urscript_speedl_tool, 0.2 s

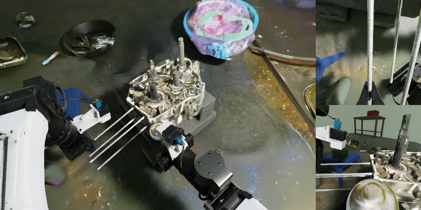R -46 492 272, -66 0 75, 75 -8 66, 46. L -231 523 249, 19 97 14, 68 -2 -74, 5. Camera 738, -6 81 59, 100 8 0

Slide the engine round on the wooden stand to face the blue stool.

speedl(in_tool([0.002, -0.005, 0.013, -0.05, -0.01, 0.00]), a=5) # right
rq_move(255) # right
speedl(in_tool([0.002, -0.017, -0.012, 0.04, 0.01, 0.06]), a=5) # left
rq_move(255) # left
